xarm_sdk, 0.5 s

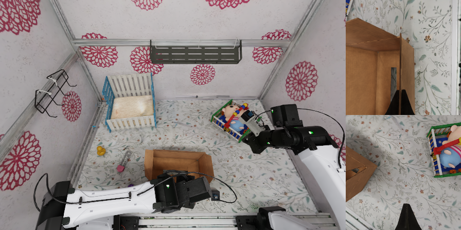R 270 -236 243, 46 33 -83, 58 -82 0, 0. L 119 -11 149, 40 -33 -85, -89 8 -45, 3. Camera -57 52 803, 64 1 -77, -1 -100 -1
right.set_servo_cartesian([270.1, -235.9, 242.8, -180.0, -34.2, 35.3])
right.set_gripper_position(0)
left.set_servo_cartesian([118.6, -10.6, 149.5, -152.4, -15.4, -102.8])
left.set_gripper_position(24)

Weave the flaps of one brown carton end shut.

left.set_servo_cartesian([97.4, -38.6, 149.4, -135.9, -19.8, -109.0])
left.set_gripper_position(0)
